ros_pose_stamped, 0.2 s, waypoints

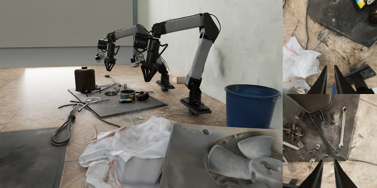R 399 -412 143, 16 5 -99, 32 -95 0, 28. L 248 217 187, 19 0 -98, -70 -70 -14, 19. Camera 506 1255 410, -20 -94 -27, -98 21 0
right_pose: {position: {x: 0.3990, y: -0.4120, z: 0.1434}, orientation: {x: -0.984, y: -0.160, z: -0.083, w: 0.013}}
right_gripper: {position: 0.0277}
left_pose: {position: {x: 0.2483, y: 0.2165, z: 0.1869}, orientation: {x: -0.917, y: 0.388, z: -0.087, w: 0.039}}
left_gripper: {position: 0.0187}

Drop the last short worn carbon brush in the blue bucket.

right_pose: {position: {x: 0.3988, y: -0.4120, z: 0.1437}, orientation: {x: -0.984, y: -0.160, z: -0.083, w: 0.012}}
right_gripper: {position: 0.0287}
left_pose: {position: {x: 0.2478, y: 0.1781, z: 0.1801}, orientation: {x: -0.904, y: 0.416, z: -0.086, w: 0.041}}
left_gripper: {position: 0.0184}
